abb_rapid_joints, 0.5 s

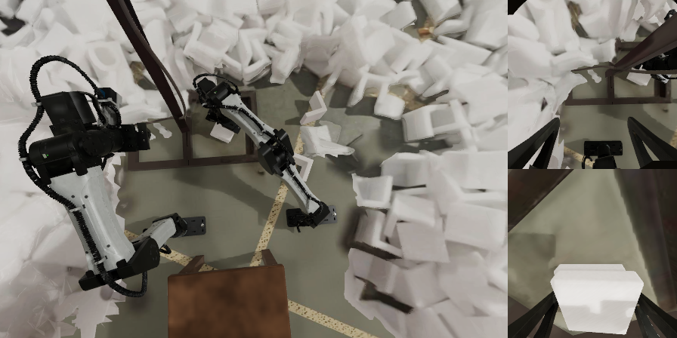R joints 39 151 144 -82 2 68, 399 52 27, 3 -1 -100, -49 -87 -1, 93. L joints 12 78 98 -83 5 12, 279 303 296, 46 0 -89, -2 -100 -2, 94. Camera 55 2 876, 17 -5 -98, -8 -100 4
T_ROB_R: MoveAbsJ [38.5,151.1,143.8,-81.5,1.6,68.0], vmax, fine, tool0;
T_ROB_R: g_MoveTo 93.2;
T_ROB_L: MoveAbsJ [12.2,78.0,97.9,-83.4,5.4,12.4], vmax, fine, tool0;
T_ROB_L: g_MoveTo 94.0;

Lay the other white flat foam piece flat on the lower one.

T_ROB_R: MoveAbsJ [39.6,144.0,144.0,-85.7,4.0,67.3], vmax, fine, tool0;
T_ROB_R: g_MoveTo 94.0;
